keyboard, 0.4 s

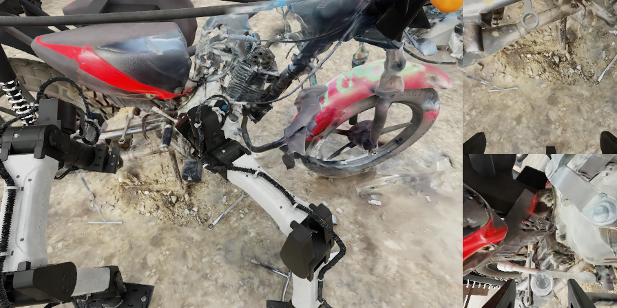R -120 496 547, -46 28 84, 54 84 1, 42. L -342 540 420, 5 87 50, 100 0 -9, 94. Camera 1040, 2 76 65, 100 -3 0

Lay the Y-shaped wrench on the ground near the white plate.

R> f1 x42
